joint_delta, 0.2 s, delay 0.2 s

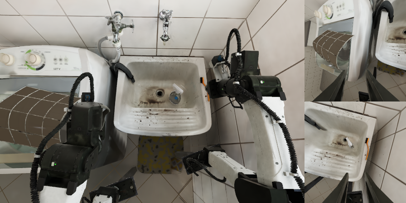R joints -20 73 75 -67 -5 -13, 275 -314 500, 42 -5 -91, -11 -99 1, 36. L joints -25 72 80 -71 -30 -1, 282 188 552, 57 29 -77, -15 -89 -44, 45. Camera 124 -1 1038, 30 -10 -95, -33 -95 0

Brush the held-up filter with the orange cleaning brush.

R454484378661478488501 L469419349690327695499
